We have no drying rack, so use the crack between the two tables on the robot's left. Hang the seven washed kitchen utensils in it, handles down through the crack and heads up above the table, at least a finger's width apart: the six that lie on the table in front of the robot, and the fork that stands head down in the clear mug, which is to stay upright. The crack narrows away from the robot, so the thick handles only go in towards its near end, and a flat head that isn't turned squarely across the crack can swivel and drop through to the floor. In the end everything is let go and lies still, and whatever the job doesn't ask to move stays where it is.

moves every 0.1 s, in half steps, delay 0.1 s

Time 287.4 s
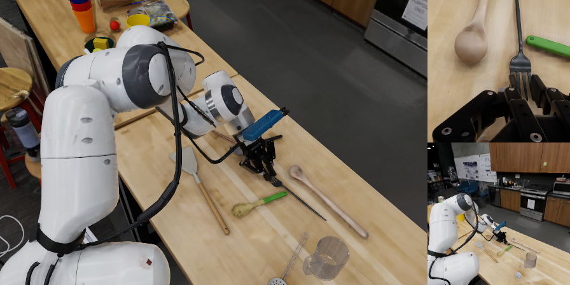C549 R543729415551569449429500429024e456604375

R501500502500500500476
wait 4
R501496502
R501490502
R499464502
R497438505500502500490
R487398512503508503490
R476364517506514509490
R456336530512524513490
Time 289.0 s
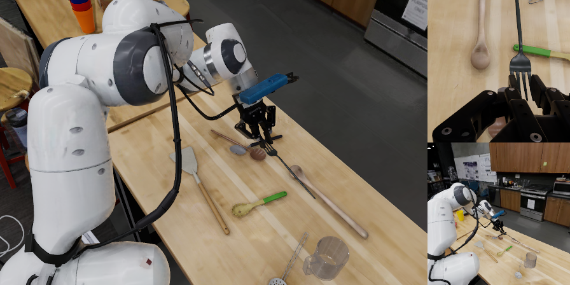C549 R534696426535581452416504446024e457589364

R394364584537552529490
R385388597545560527490
R380408607550566524490
R371438615555570518490
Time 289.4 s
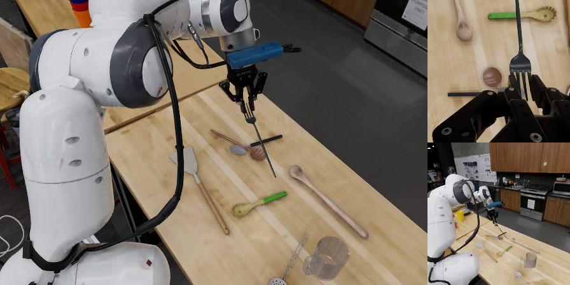C549 R519677440513594467404503472024e458584358

R366458619558574516490
R364480626562576508490
R359494625565576501490
R356506619565576495490
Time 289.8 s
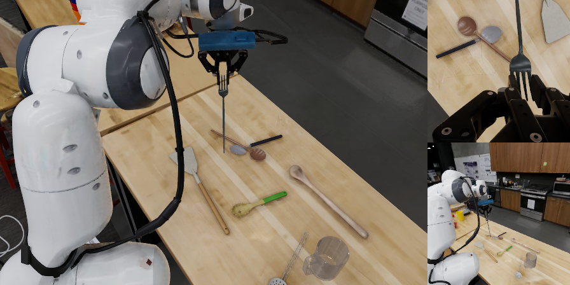C549 R502671461503600496401504510024e455580354

R354512612564576491490
R358518604560574486490
R371520597555572481490
R385516595549570474490
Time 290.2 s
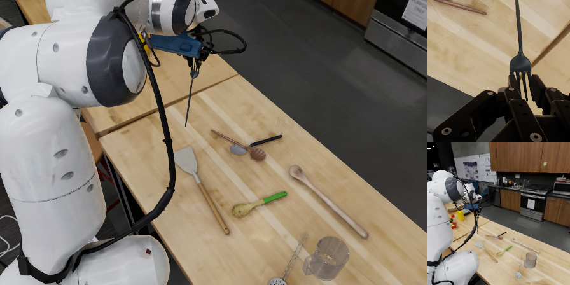C549 R480673480515595526412501547024e446579352

R396510598547568469490
R410506603542564462490
R417502607537562459490
R442508594528548464490
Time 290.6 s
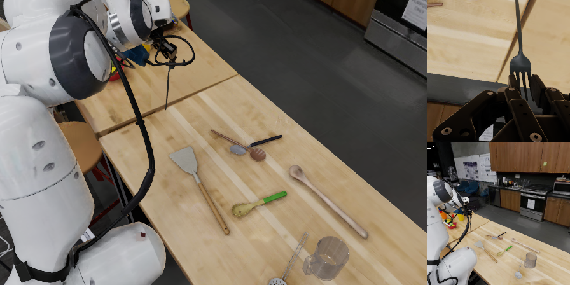C549 R462674492537585536432498574024e433584356

R467518577518534468490
R495518551510520477490
R513512532506512482490
R519500516501508487490
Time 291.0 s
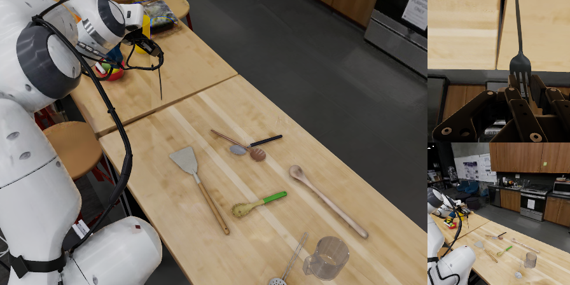C549 R456679500550578538442498582024e422593362

R515492508499506490490
R509488504498504492490
R507490502498504492490
R506494500496502493490
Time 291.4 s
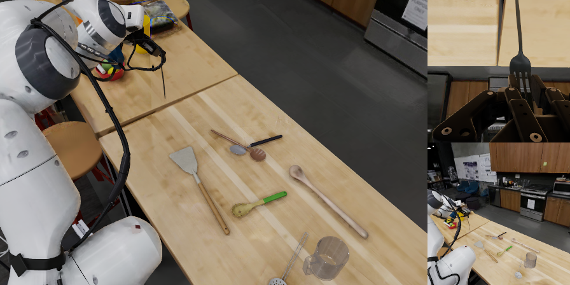C549 R457678501551577538443497582024e421596363

R506496500496502493490
R504496501497502495490
hold
hold
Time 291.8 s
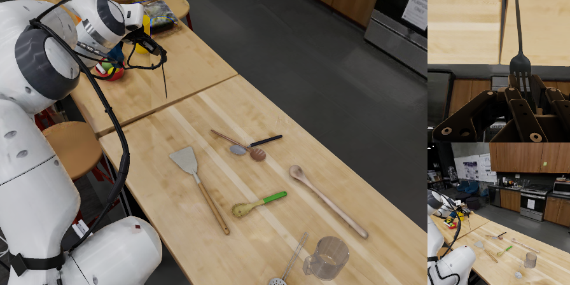C549 R458678501554576536444500583024e420596364

hold
hold
hold
hold
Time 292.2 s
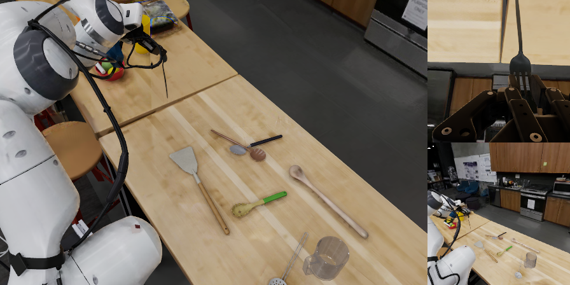C549 R458677502554576536445500583024e420597364

hold
R503500495
R505500495
R511502493
R516504490
R514506490
R512508491
R506512492
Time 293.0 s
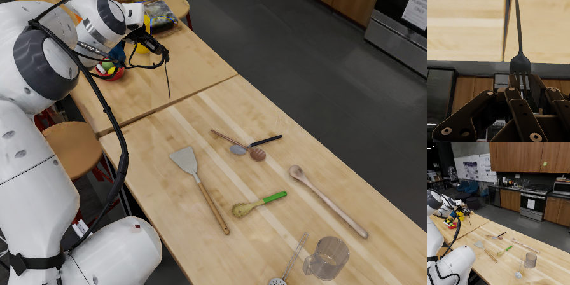C549 R460677501555576535445501584024e420597364

R503514495
R499520496
R498524499
R498530501
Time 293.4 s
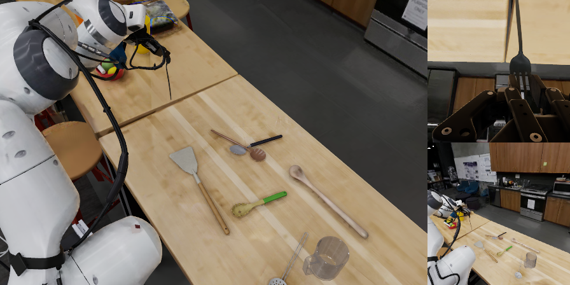C549 R461679500556576534446502584024e420597364

R497532503
R495538505
R496540507505496505490
R499550513505498505490
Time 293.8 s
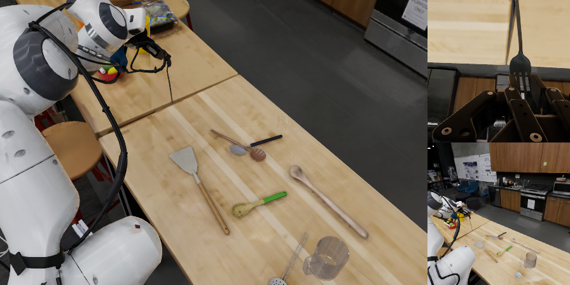C549 R461682500556575534445503584024e419599365

R505558517505498505490
R510568522504498507490
R514576529504498507490
R521582534504500507490
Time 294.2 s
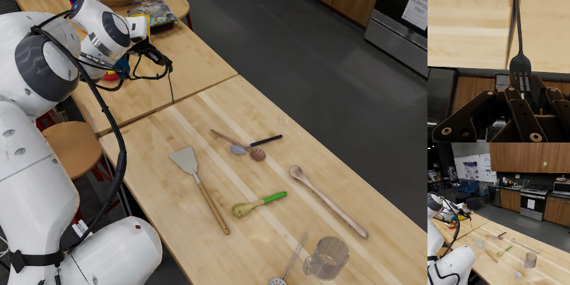C549 R462690501557575534445504583024e419603368

R524586537506500507490
R527588540506500507490
R527592540506498507490
R528590542506498507490
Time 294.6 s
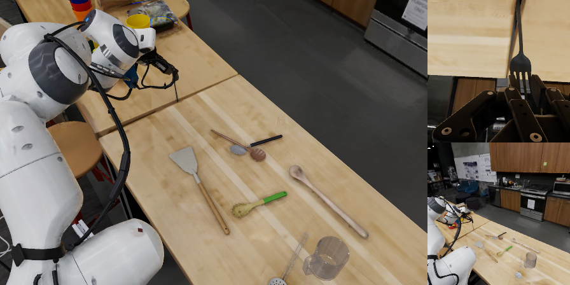C549 R467701504557575534445504583024e420610373

R528590542506498509490
R525584539506500509490
R521578534506500509490
R513566525506500509490
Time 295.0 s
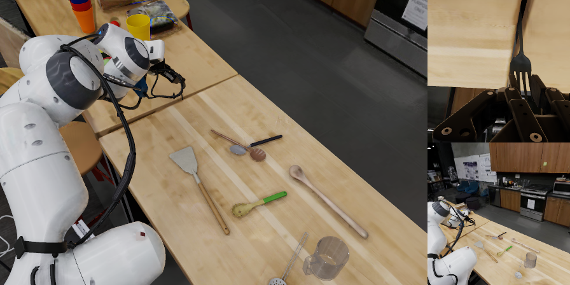C549 R472713507557575534445504583024e423618377

R507558519506500509490
R503548512505500509490
R500542508505500509490
R500532506505500509490
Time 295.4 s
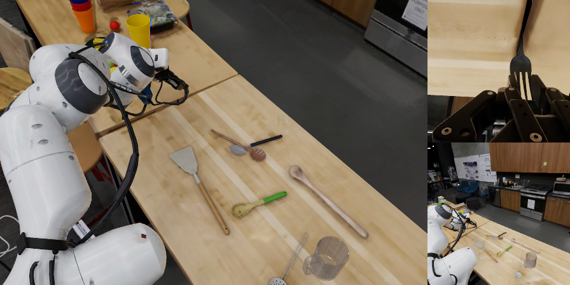C549 R473719508557575534445504583024e424623379

R500524506505500509490
R500518508505500509490
R500516508505500509490
R500514508505500509490
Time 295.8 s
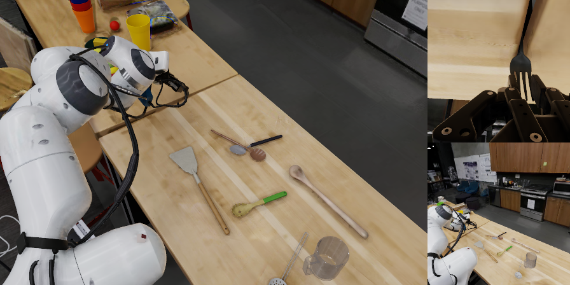C549 R473721507557575534445504583024e424624380

R500514508505500509490
R500512508504500507490
R500506506503500505490
R497502503
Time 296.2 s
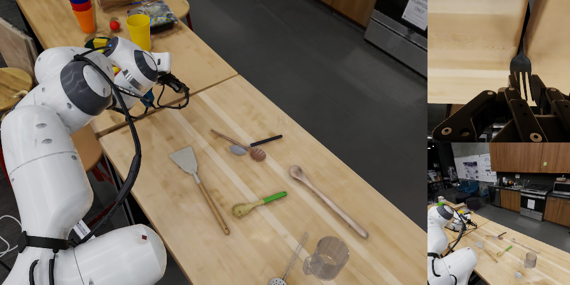C549 R474722508555576535445501583024e425624380

R496500501
R496500499
R496500499
R496500499
R496500499
R496500499
R496500499
R496500499
R496500499
R496500499500498500540
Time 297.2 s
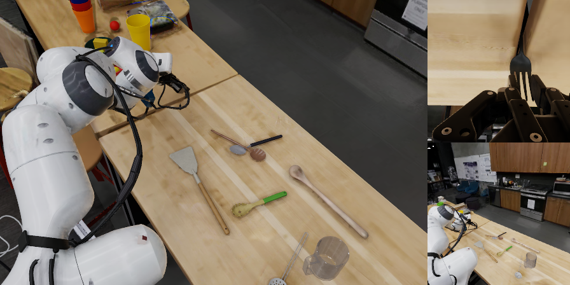C549 R474722508554576536445500583024e426624381

R496500499500498500540
R496500499500498500540
R503500497499500498533
R507496494499502498523
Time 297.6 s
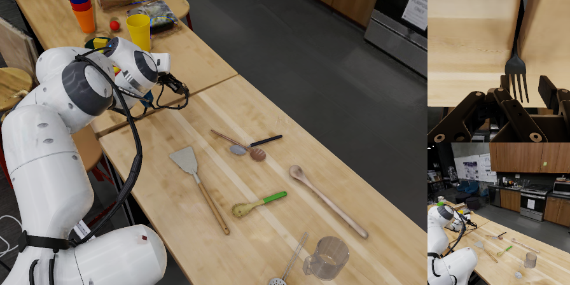C549 R472723509553576537444499583053e425624380

R506494490499502498514
R491488482
R478480473
R462466460
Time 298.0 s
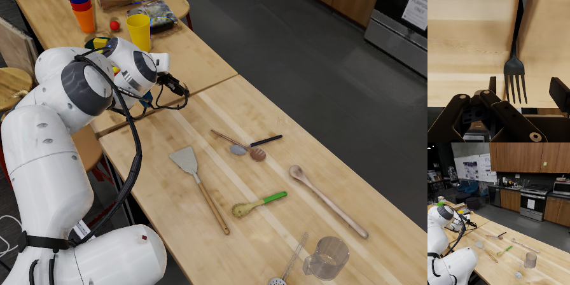C549 R470723509553576537444499583067e424623380

R452454451
R450438439497506503500
R453428432493510506500
R467436416485526521500
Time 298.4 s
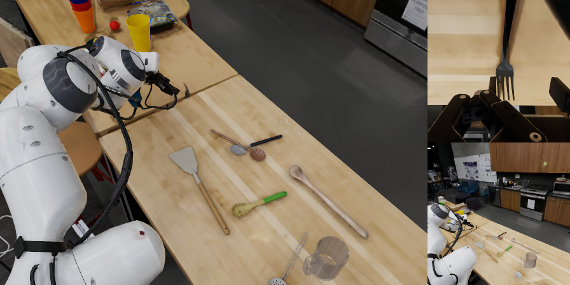C549 R461717505553576538444498583067e420618376

R478448402476540533500
R504466383472550549500
R525478371470554558500
R566486358473552561500
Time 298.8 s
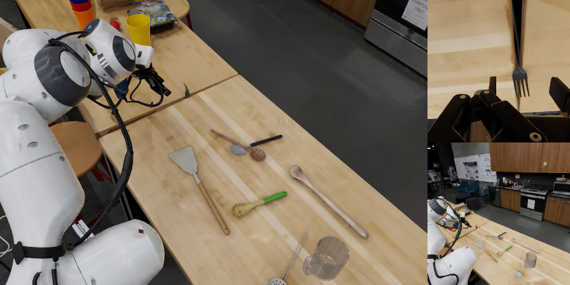C549 R459712493544588519465497593067e423607372

R593486347477548562500
R612486339484544562500
R617484334486544564500
R618484338492544564500
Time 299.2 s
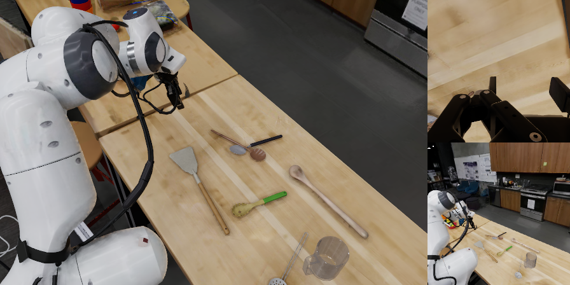C549 R477713474520598504492498600067e438596369

R616482347497544565500
R619482358501544566500
R624484369505546567500
R631488386512546567500
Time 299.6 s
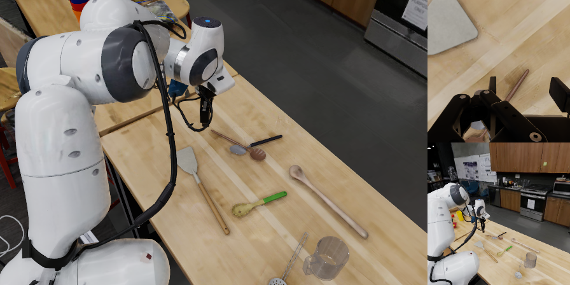C549 R499712455490599503519499598067e456588363

R637492399518546566500
R641500415523546562500
R644508428526546559500
R637514447527542553500
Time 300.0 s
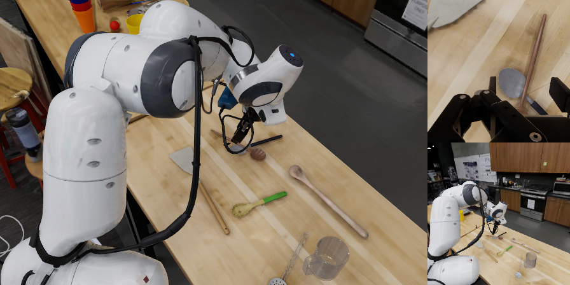C549 R522713440463591520545499589067e474589359

R629522463525538547500
R593522483519526534500
R559520497514514523500
R523512510508504514500
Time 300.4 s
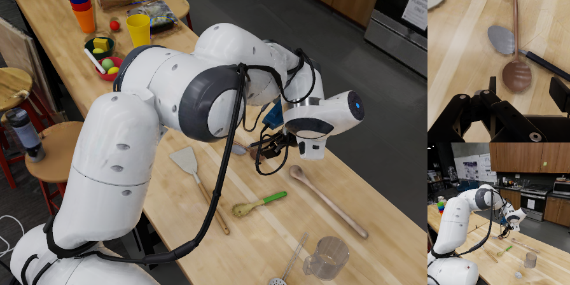C549 R540716432452579538562499579067e487594356

R504502515505498509500
R495496514502496506500
R496494507
R499496502
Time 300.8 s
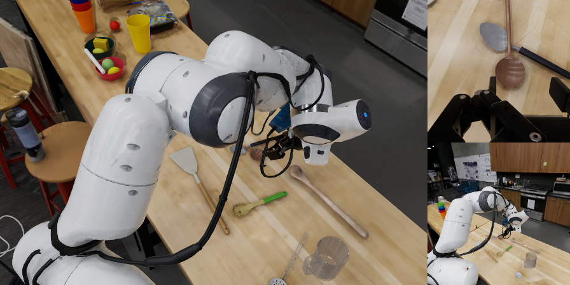C549 R541716435451578540562499579067e490596357

hold
hold
R503500495
R503500495
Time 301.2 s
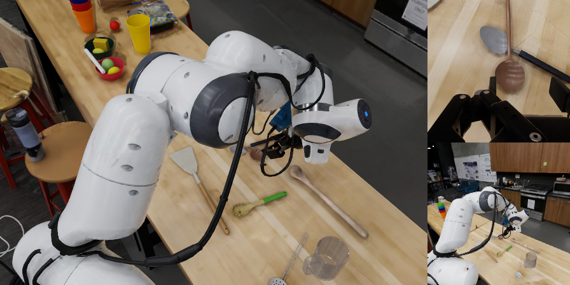C549 R540716435449577539561500579067e490597357

hold
hold
hold
hold
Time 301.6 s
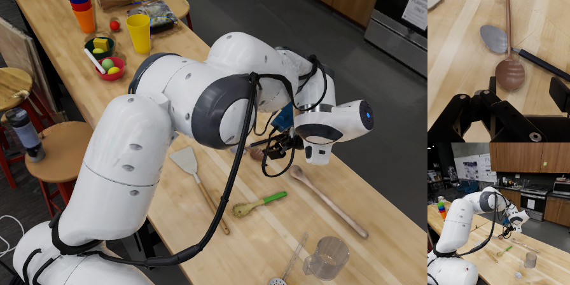C549 R541716434449576539561500579067e491597357

R496506501
R494510502
R481530507
R468548513
R462562519
R460570521501500496500
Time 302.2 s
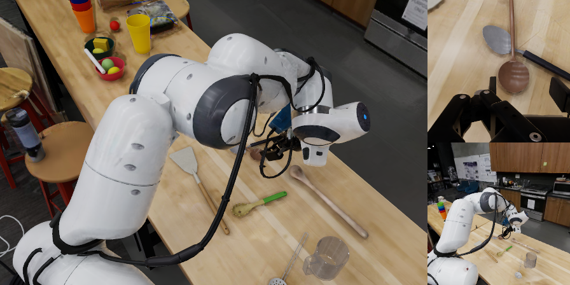C549 R537720435447576538560502580067e491599358

R468564519502500493500
R475552515502500493500
R484536510504500493500
R492522508504500493500
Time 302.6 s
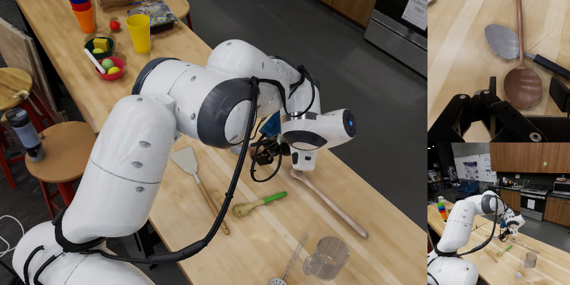C549 R532728437446576537560504580067e491602361

R500512506504500493500
R501508504504502493500
R502506506504502493500
R502506506504502493500
R501506504504502493500
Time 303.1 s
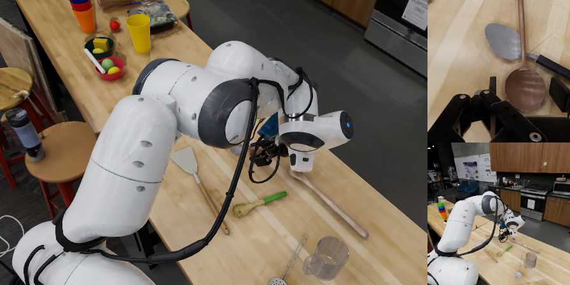C549 R532729438447576537560503580067e491603362

R498506501503500495500
R496504499
R498500499
hold
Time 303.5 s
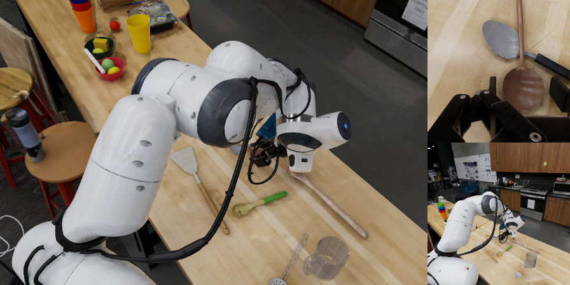C549 R532730438448577538560501580067e490603362

R499496498
R499496498
R499496498
R499494498
R499494498500500500460
R499496498500500500460
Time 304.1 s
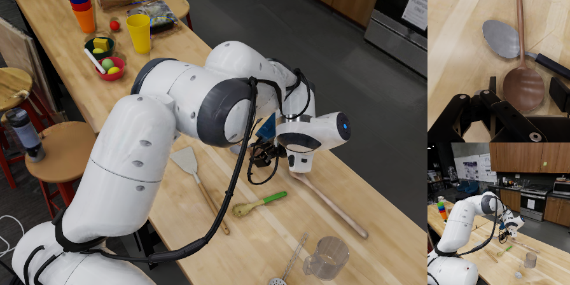C549 R532730438448577538560500580064e490603362

R499496498500500500460
R499498498500500500460
R499500498500500500460
R500500500500500500460
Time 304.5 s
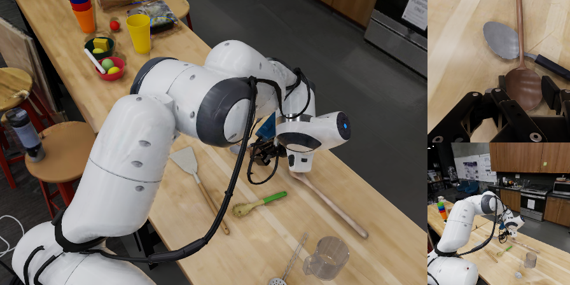C549 R532730438448577538560500580048e490602362

R500500500500500500460
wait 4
R501494502
R500488500
R499462502
R496438501498498499490
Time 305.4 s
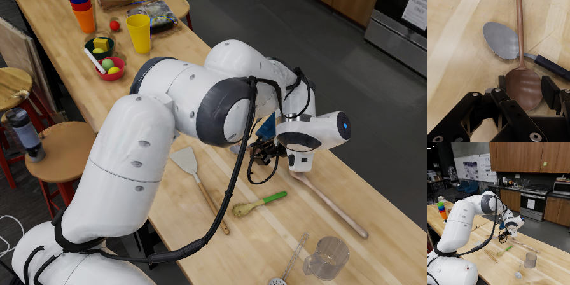C549 R532729438449576539560500580048e489600361

R483400507494494493490
R468372511487488489490
R446348521480480480490
R427334528475476476490
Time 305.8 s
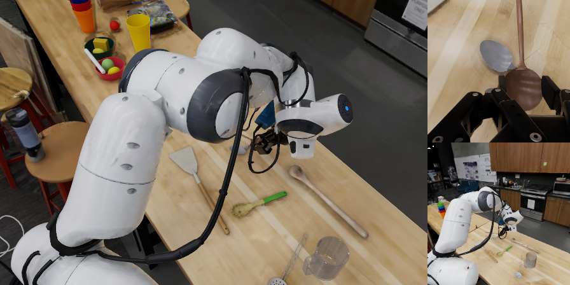C549 R531713442452580536555497583048e484593357

R408334537472470466490
R401340539471466460490
R392362545471460452490
R388382555470458444490
